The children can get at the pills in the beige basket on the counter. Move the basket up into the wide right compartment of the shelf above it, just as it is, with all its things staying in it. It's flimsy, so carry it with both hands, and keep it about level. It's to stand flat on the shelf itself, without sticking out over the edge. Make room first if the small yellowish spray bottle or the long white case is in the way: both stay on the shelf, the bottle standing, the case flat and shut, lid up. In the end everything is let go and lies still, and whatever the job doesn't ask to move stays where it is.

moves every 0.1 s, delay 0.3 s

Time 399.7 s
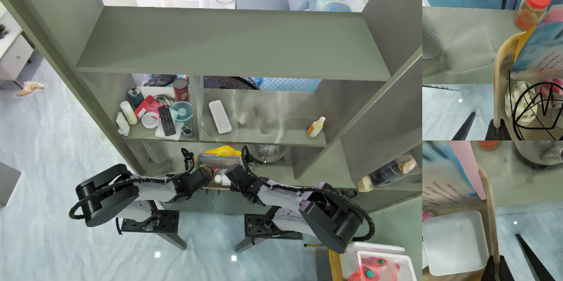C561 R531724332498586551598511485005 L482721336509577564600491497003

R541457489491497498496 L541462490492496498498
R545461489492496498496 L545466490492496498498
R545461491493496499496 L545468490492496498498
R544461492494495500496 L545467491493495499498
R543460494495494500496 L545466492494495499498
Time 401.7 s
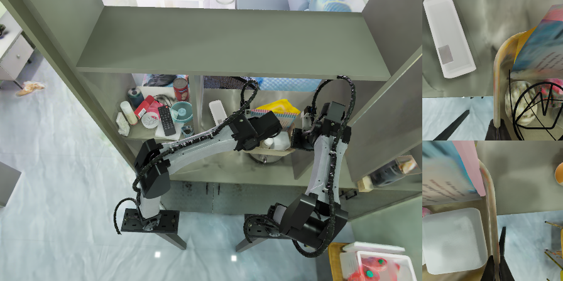C561 R576680354495591541598512487005 L528675359505580559600496498003

R510494546503503497496 L514512545496499493498
R510495541502503497496 L513512541496499493498
R509495534502502497496 L512513534495499493498
R507499528502502497496 L510517527495498493498
R507502523502502497496 L510519522495498493498
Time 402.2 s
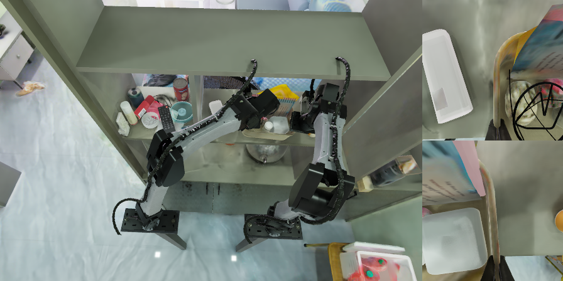C561 R578680371495591541598512486005 L530675376504580560600496497003

R507503521502502497496 L510521520495498492498
R507501519502502497496 L511520518495498492498
R508501515502502496496 L511520515496498492498
R509501513503502496496 L512520512497498491498
R508503511503502496496 L512522510497498491498
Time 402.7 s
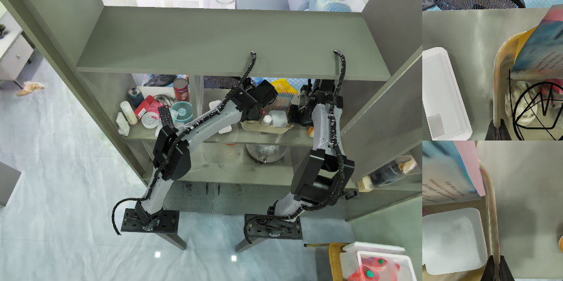C561 R578683377494592540598512486005 L530677383504581559600498497003

R508506510502501496496 L512525509496497491498
R506509509502501497496 L510526507496497492498
R506506508 L509523507496497492498
R505504508 L509521507496497492498
R505501508 L508517506496497492498
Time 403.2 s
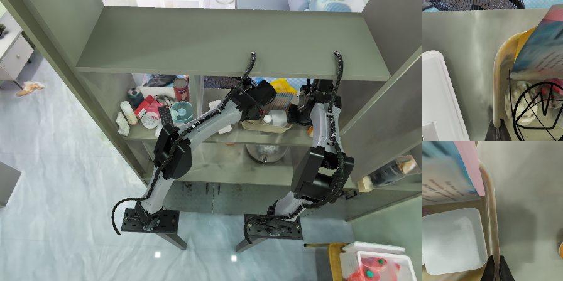C561 R579685378496591540598511485005 L530679384505580559600497496003

R505500508 L508517506496497492498
R505500508 L508517506496497492498
R504500508 L508517506495497492498
R503501507 L507516505495497493498
R503501506 L506515504495497493498
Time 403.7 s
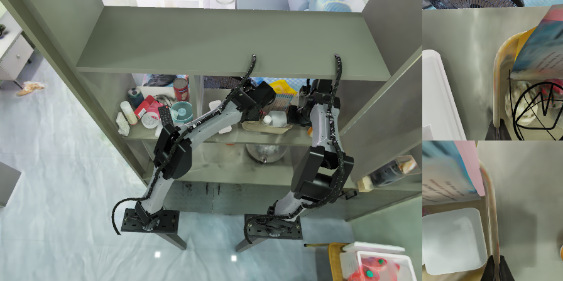C561 R579686379497591541598510485005 L531680385506580559600496496003

R502501506 L506513502496497494498
R500501504 L504512501496497495498
R499501502 L503509499496497497498
R497501500 L501507498497497498498
R497501499499500503496 L501504498
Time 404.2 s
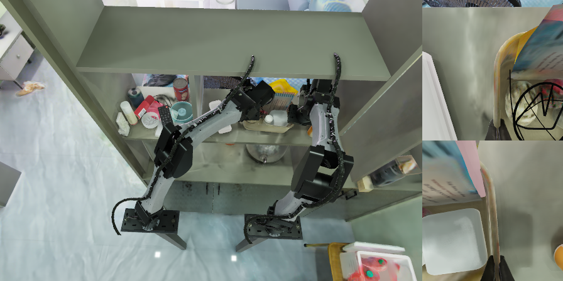C561 R581685380500591542599507485005 L532682386509581558600492496003

R496502497499500503496 L500502498
R496502497498500503496 L500501498
R496502496498500503496
R496502496498500503496
R496501497499500503496
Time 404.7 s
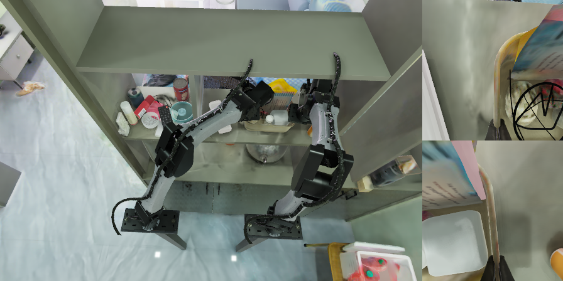C561 R581685381501590543599506485005 L533684386510582556599489499003

R496501497499500503496
R496501497499500503496
R497501497499500503496
R497501497499500503496
R497501497
R497501497
R497501497
R497501497
R497501497499500501526 L499500498500500502528
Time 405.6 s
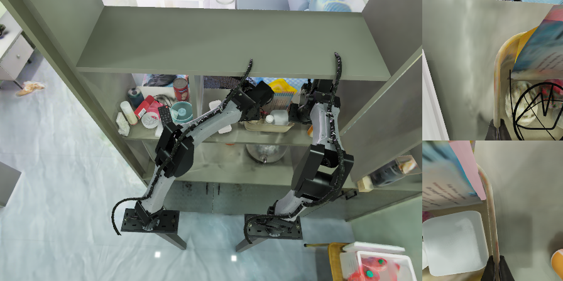C561 R581685381500590543599507484005 L533684386510582556599489499003

R497501497499500501526 L499500498500500502528
R500500500500499499519 L500498496500504503519
R507494512506499495500 L504493490499508504500
R509493514507499494500 L505492488499509503500
R509493514507500494500 L504492489499509503500
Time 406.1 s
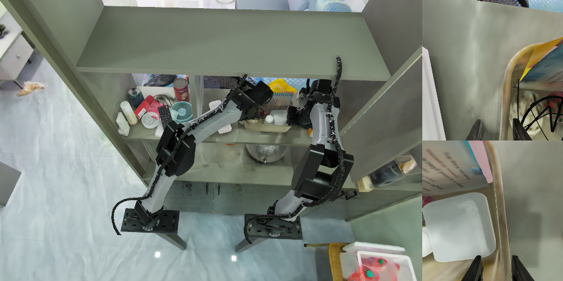C561 R578687377494593537598513483030 L531686389506581558599487508030

R509484516508500494500 L503483492500508503500
R508475517510500494500 L502472497501506502500
R506467516512500495500 L501462500504503500500
R505461515514501496500 L500461501506502500500
R504461508518501496500 L496475486507501503500
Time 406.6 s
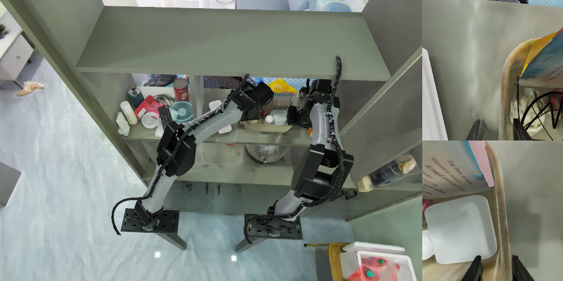C561 R579686378496592539598511483030 L532683388507581558599490502030

R504459502523502496500 L495480474509500504500
R504463490524502496500 L496482461509500503500
R504471481522503497500 L498478459509499500500
R504477485518502498500 L498481470508497497500
R504481484514501499500 L496487471506496497500
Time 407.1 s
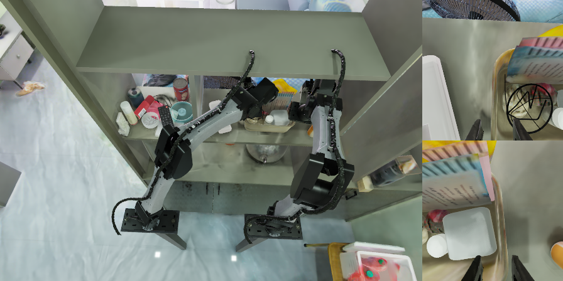C561 R579677378500585553598509485030 L532674381507577563600493498030

R504483482512501499500 L494494468505496498500
R503486476511500499500 L494497463504496498500
R502486470510500499500 L496494461504496498500
R501486471509499499500 L496492466503496497500
R500488473507498499500 L492494473502495498500
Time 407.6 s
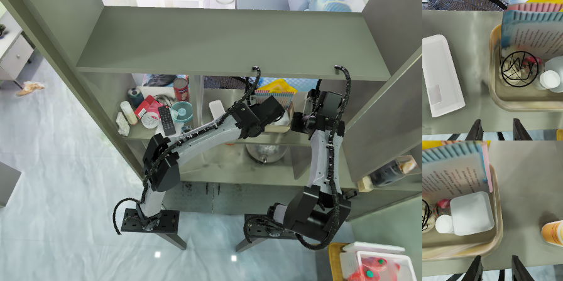C561 R579673366504577564598510482030 L533671364508573568600492496030

R499493477504498499500 L489499479501495500500
R498496480503497500500 L488501488501496501500
R498497483502498500500 L489501494501497501500
R498497485502498500500 L490500498501497501500
R498496488503498500500 L491499499
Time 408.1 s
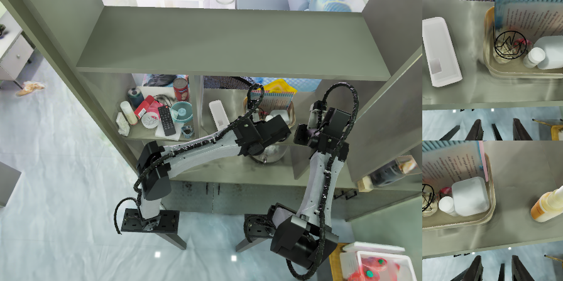C561 R580671356505573568598509482030 L534669355509571569599490497030

R498497489503498500500 L491499499
R498497490503498500500 L492499499
R498496491502498500500 L493499499
R499496491502498500500 L496499500
R499496494 L497500500
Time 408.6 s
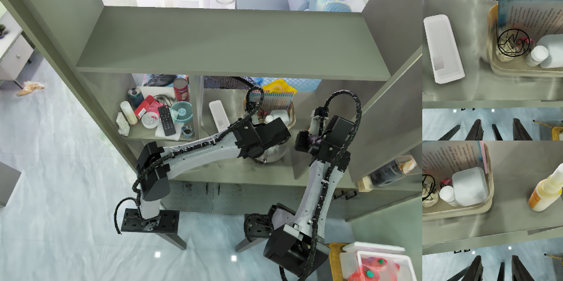C561 R579671351505573568598510483030 L532669354508571570599490499030

R499496496503499499500
R498496499503499499500
R498496499503499499500
R500495500
R501496500
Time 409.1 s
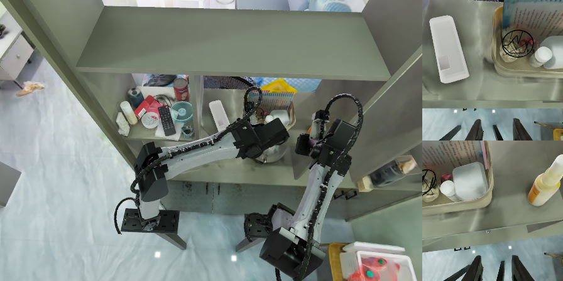C561 R579671349505573568598510483030 L531669354507571570600491500030

R500496501
R500497501
R500498502
R501498502
R501498502
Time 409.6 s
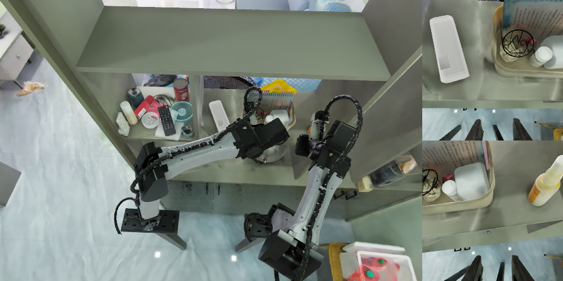C561 R579670348504572569598510484030 L531669354507571570600491500030

R501498501
hold
hold
hold
hold
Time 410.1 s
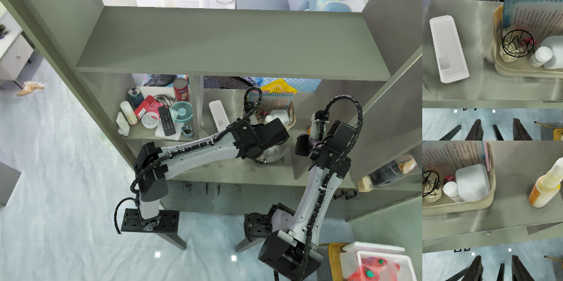C561 R579670349505571570598509484030 L531668354507571570600490500030

hold
hold
hold
hold
hold
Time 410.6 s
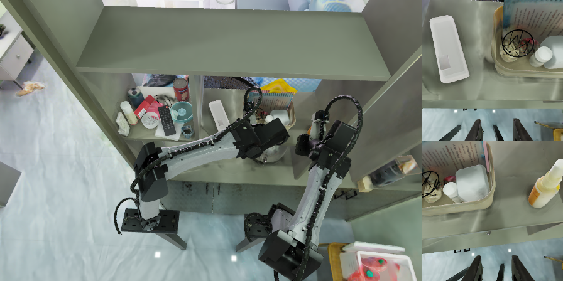C561 R579670349505571570598509484030 L531668354507571570600490500030

hold
hold
hold
hold
hold
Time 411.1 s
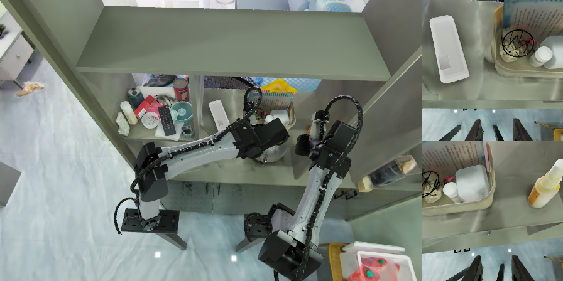C561 R579670349505571570598509484030 L531668354507571570600490500030

done
